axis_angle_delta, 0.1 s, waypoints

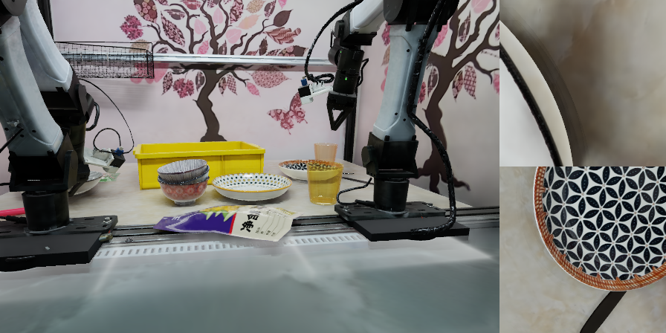R 282 -312 177, 29 7 -96, 89 -40 24, 33. L 220 361 40, 49 29 -82, -72 -40 -57, 34. Camera -530 57 216, 97 -16 -18, -16 -99 0

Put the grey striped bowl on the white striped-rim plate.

right position: 0.1 0.0 0.1; rotation: -0.54 -0.23 0.81 0.7; gripper: 3.4
left position: 0.1 -1.5 4.5; rotation: 0.18 -0.93 0.32 4.6; gripper: 3.4
